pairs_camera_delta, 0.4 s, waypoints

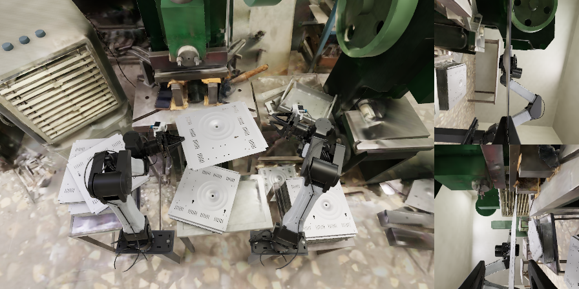R 232 -102 976, -88 -41 22, -3 51 86, 48. L -139 -19 942, 95 -27 17, -1 -57 -82, 2. Camera 966, 0 -51 -86

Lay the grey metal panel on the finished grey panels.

R: position x=+0 y=+0 z=+0 rotation rx=+0.0 ry=+0.0 rz=-0.1 grip=-1 | L: position x=+1 y=-5 z=-12 rotation rx=+2.9 ry=+0.0 rz=+0.2 grip=-2
